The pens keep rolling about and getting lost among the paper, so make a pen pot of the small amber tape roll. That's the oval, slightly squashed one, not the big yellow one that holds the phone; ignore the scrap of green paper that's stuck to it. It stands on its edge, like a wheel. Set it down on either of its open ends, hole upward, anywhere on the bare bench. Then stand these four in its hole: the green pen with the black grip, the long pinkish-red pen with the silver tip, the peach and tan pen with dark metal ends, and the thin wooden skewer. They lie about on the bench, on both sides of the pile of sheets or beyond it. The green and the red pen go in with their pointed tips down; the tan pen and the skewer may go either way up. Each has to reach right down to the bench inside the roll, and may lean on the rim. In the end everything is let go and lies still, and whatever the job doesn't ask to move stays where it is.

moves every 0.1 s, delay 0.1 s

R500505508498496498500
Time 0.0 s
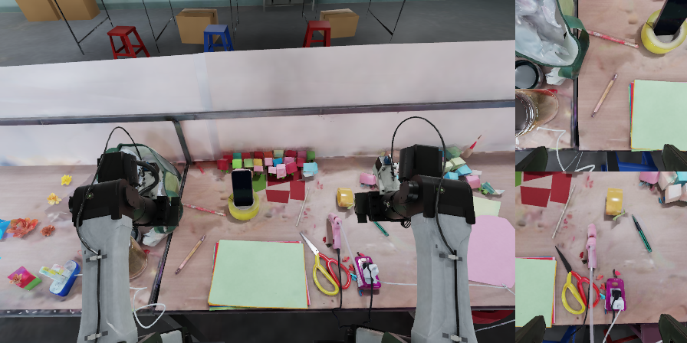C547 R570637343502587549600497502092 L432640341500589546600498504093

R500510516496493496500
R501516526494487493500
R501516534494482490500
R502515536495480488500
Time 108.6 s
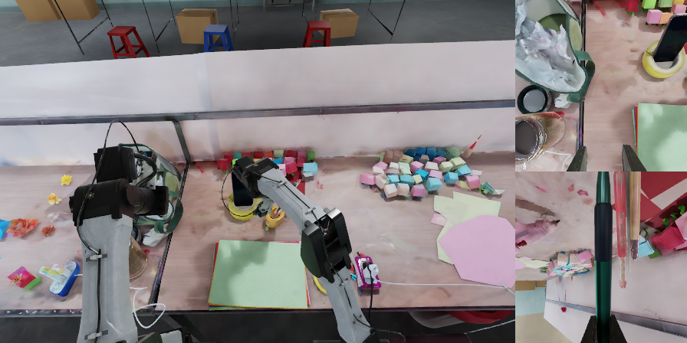C547 R522671386561563549439497579010 L430635349497581558600501504030

R488503517499491484491
R490503516499493485491
R490504516500493486491
R490506514500493486491
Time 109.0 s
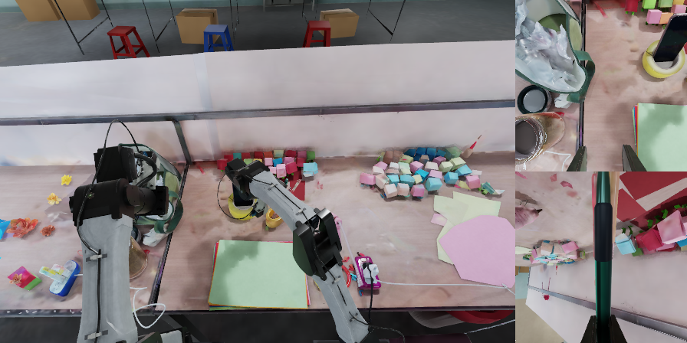C547 R517671390561557554432503573010 L430635349497581558600501504030

R493506511499495488491
R495506510499496488491
R495507510499497489491
R498505508499498490491
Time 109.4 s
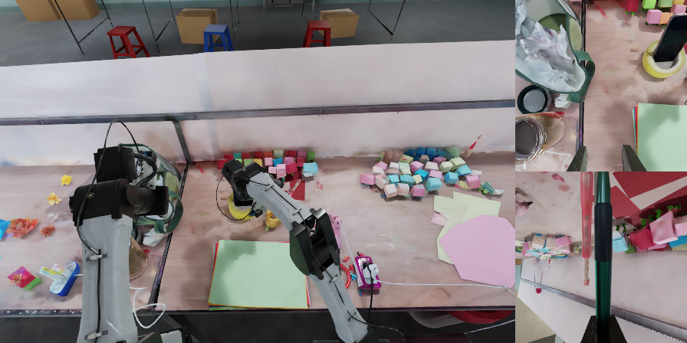C547 R515672392562554557429507570010 L430635349497581558600501504030

R502502506500499492491
R505500504500500493491
R506500503500500493491
R505500503500500493491
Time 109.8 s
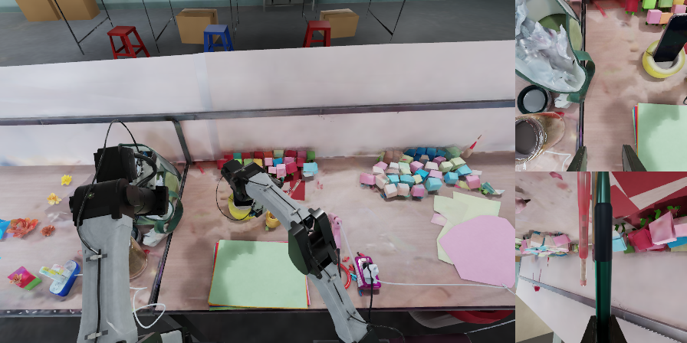C547 R514672393562553557429508570010 L430635349497581558600501504030

R504500502500500493491
R504500502500500493491
R504501502500500493491
R504500502500500493491
R504500502500500493491
R504500502500500493491
R504500503500500493491
R504500503500500493491
R503501503500499494491
R502502503499499495491
R502503501499499495491
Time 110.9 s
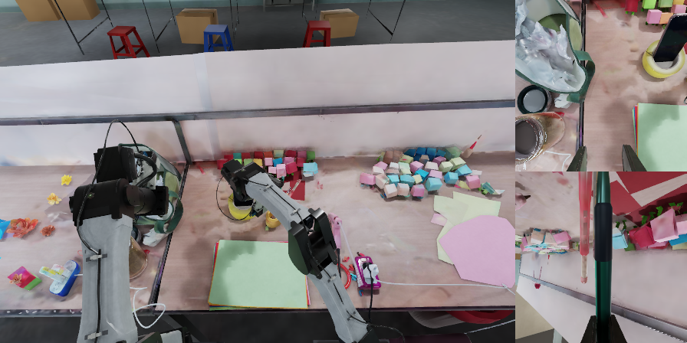C547 R515672393563552558429509570010 L430635349497581558600501504030

R502503502499500495491
R502503501499500495491
R502502502499500496491
R501502503500500496491
R501502503500500496491
R501502503500500496491
R501502503500500496491
R501502503500500496491
R500503503500500497491
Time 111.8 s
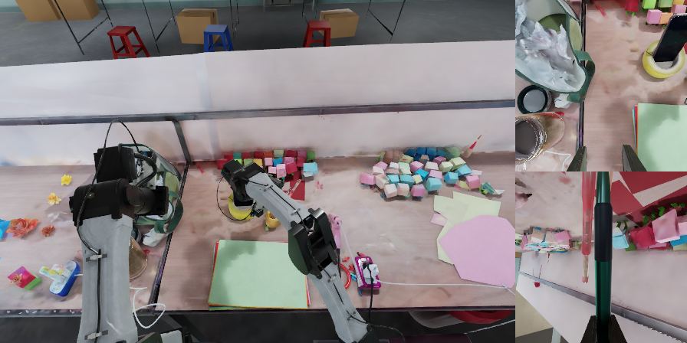C547 R515671393564551558429510570010 L430635349497581558600501504030

R500503503
R500503502
hold
hold
